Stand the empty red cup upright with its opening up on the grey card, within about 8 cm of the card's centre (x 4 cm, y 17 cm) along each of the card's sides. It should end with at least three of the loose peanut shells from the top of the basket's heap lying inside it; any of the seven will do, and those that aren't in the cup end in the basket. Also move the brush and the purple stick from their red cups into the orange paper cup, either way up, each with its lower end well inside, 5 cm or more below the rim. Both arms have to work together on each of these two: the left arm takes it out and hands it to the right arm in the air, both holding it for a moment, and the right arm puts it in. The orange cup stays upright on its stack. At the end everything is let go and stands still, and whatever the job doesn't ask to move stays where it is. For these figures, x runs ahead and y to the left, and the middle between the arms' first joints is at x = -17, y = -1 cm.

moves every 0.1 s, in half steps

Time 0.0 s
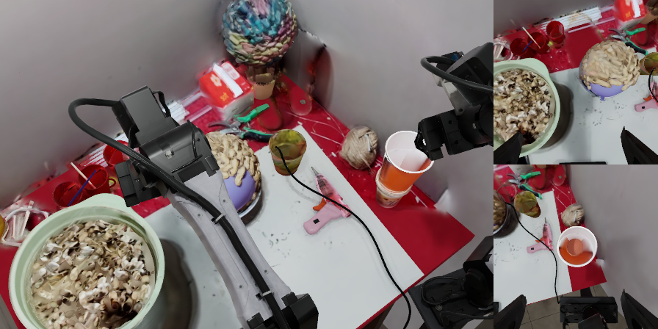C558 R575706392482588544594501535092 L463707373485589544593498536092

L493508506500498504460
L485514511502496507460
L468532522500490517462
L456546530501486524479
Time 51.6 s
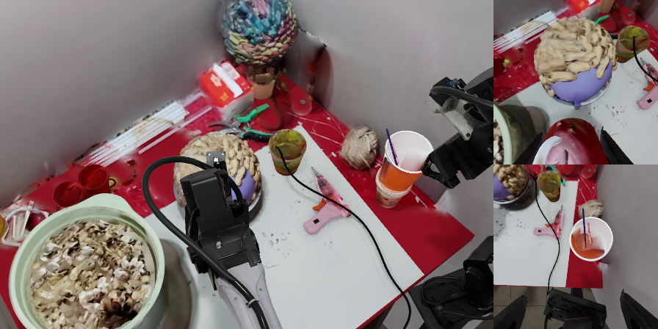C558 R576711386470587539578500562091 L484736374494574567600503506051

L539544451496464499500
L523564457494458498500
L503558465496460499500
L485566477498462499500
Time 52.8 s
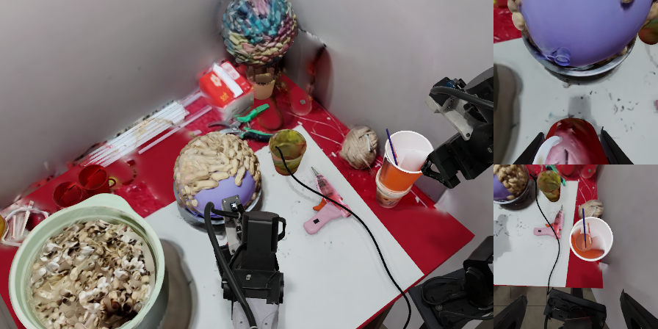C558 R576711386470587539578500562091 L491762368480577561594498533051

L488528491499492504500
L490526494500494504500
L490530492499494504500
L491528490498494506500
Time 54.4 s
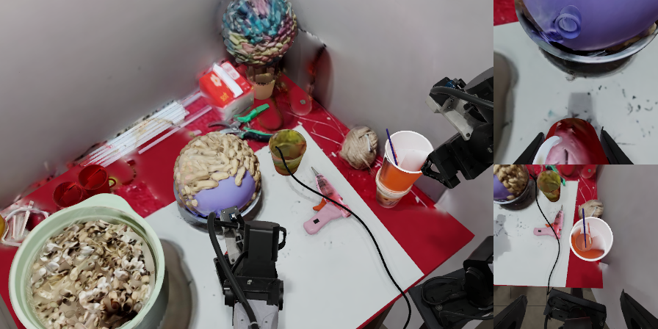C558 R576711386470587539578500562091 L490770366477577559593500536051

hold
hold
hold
hold
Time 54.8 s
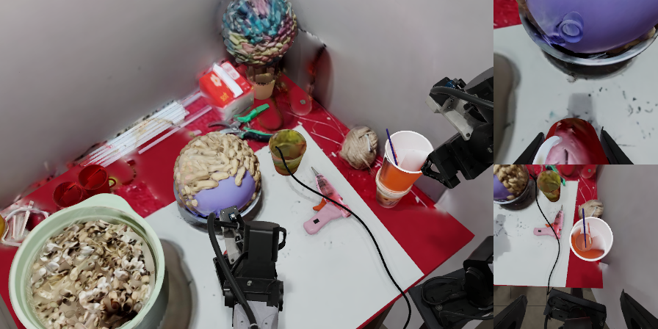C558 R576711386470587539578500562091 L490770367477576560593500536051

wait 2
L501500498496498499500
L501502496495494496500
L505502493490488492500
L505502491485482488500
L510494497483474483500
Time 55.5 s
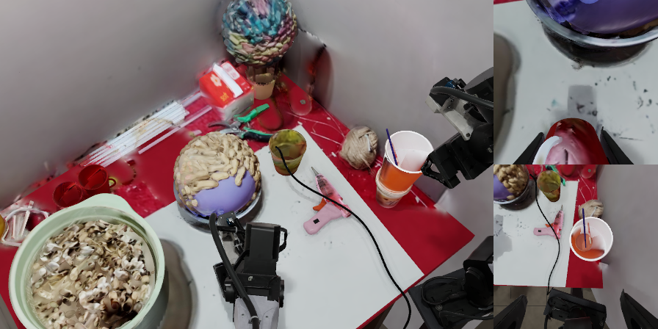C558 R576711386470587539578500562091 L490773363476583551591501542051

L511484504485468477500
L513484505484464475500
L516488502483464472500
L520490504484464470500
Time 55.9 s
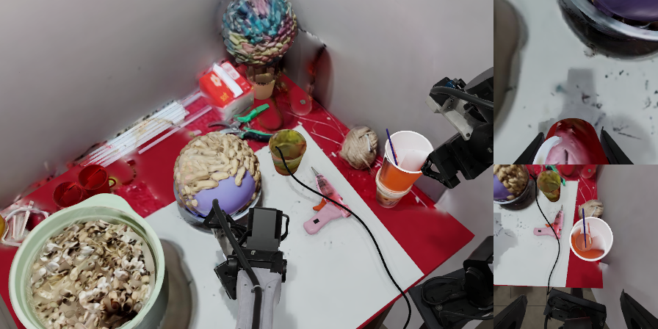C558 R576711386470587539578500562091 L491774361477591534582500557051

L523492502484464470500
L521492502482462469500
L523492502482460469500
L523492502482462469500
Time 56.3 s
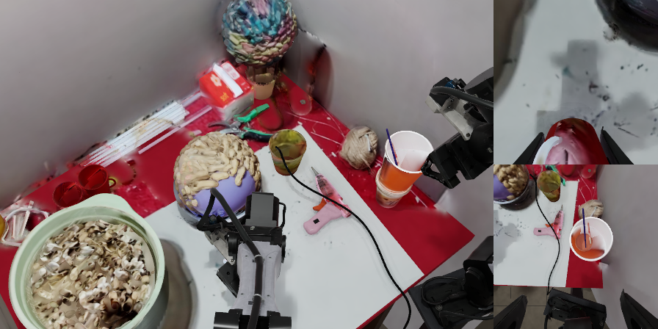C558 R576711386470587539578500562091 L493775358483597517570500571051

L523494501482462469500
L523496501484464470500
L523500502484464470500
L520506504486470475500
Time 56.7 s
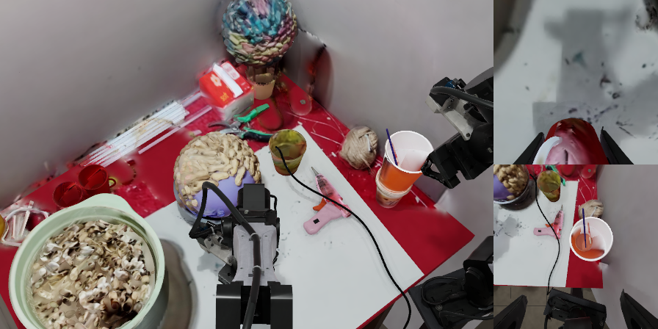C558 R576711386470587539578500562091 L495777356492600503557502582051

L517508507491478479500
L514506508496484483500
L511504511498490489500
L511508511499494491500
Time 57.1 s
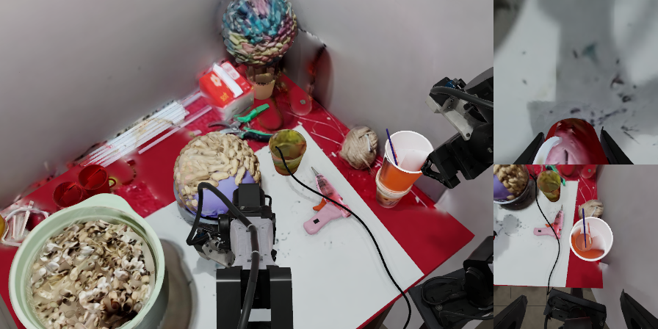C558 R576711386470587539578500562091 L496779356497600499551503586051

L508510512501496492500
L508508507501496492500
L508510501498498493500
L506512496496498494500
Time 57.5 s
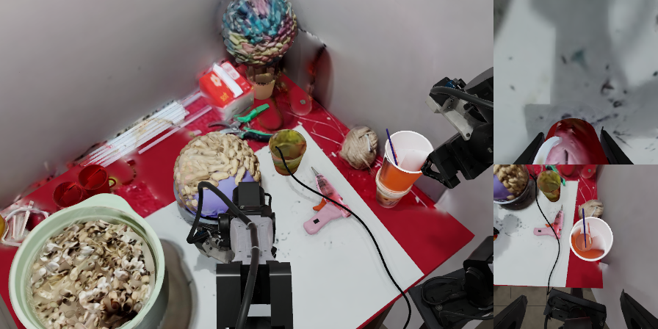C558 R576711386470587539578500562091 L496780358497600501550501586051

L507512494496498494500
L507508494496498494500
L507506494496498494500
L507504494496498494500
L507504494496498494500
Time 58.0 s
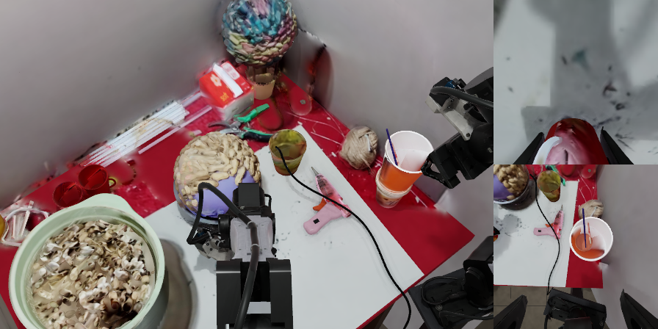C558 R576711386470587539578500562091 L496781357498600500550501586051

L506504496496498494500
L504504495498498495500
L503502497
hold
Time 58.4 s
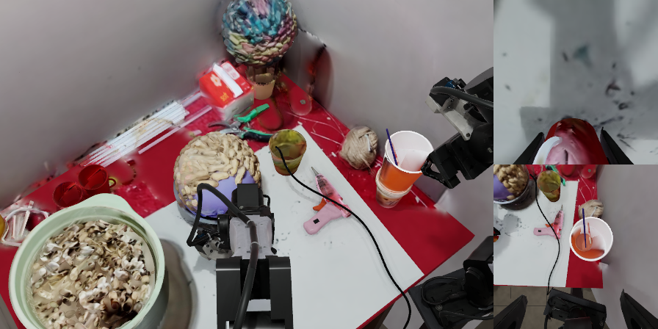C558 R576711386470587539578500562091 L497781357500600499550501587051

hold
hold
hold
hold
L500498500500500500528
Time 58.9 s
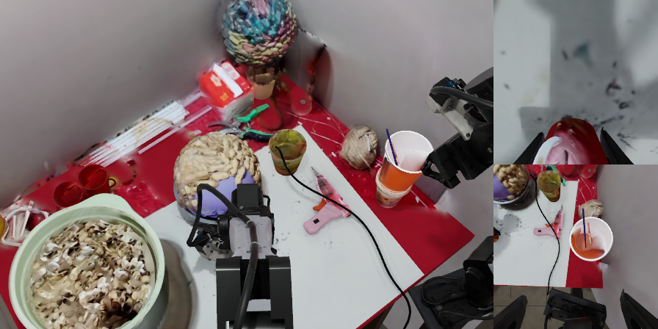C558 R576711386470587539578500562091 L497781357500600499549501587057

L500498500500500500528
L500498500500500500514
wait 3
L499492502504500501500
L499486502506500500500
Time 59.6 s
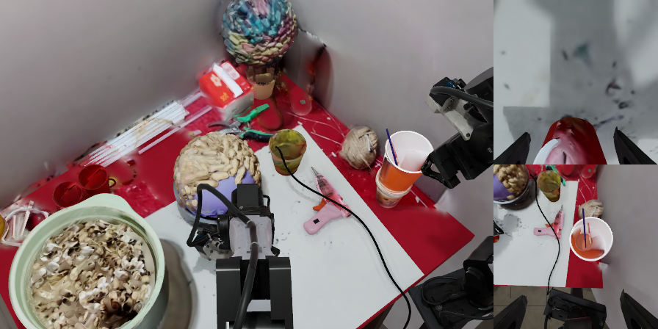C558 R576711386470587539578500562091 L497781357500600500549500587078

L499468502513500501500
L500456500517500500500
L499440502525500501500
L499430504530500501500
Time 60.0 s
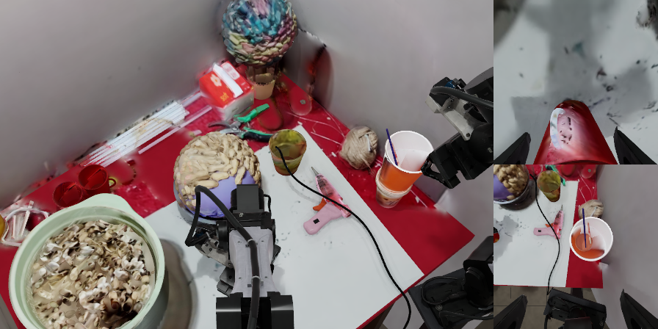C558 R576711386470587539578500562091 L497773356500599510549491587078

L500422504529502503500
L499416508527504502500
L496402516520512504500
L494388521517520507500
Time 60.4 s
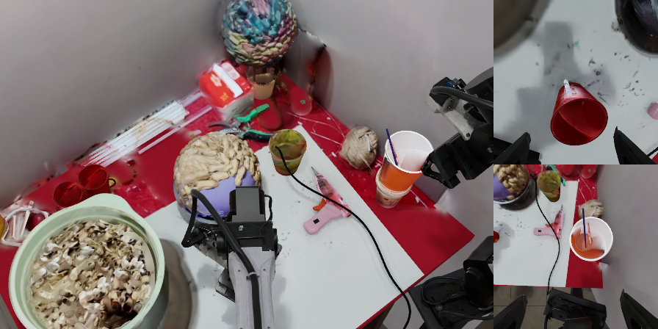C558 R576711386470587539578500562091 L497761354500598519550484585078

L474396522509532510495
L454410519504540512495
L433440513499544514490
L423466511497548514490
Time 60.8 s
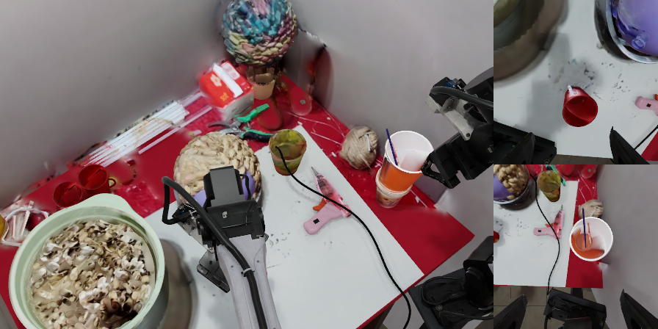C558 R576711386470587539578500562091 L488749355496598519559486579067

L431482507495546513490
L429486505498546512490
L423488504498546512490
L415486508498546512490
